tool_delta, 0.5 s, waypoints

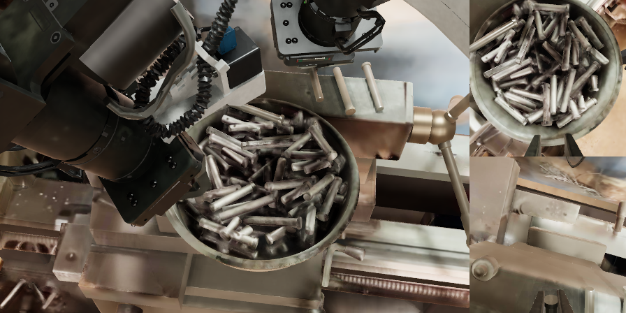R 76 461 446, -8 94 33, 99 4 12, 10. L -44 404 256, 44 87 24, 53 -3 -85, 19. Camera 683, -1 83 56, 100 2 0

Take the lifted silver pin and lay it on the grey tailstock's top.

R497509503495498498490 L493498504503495502501
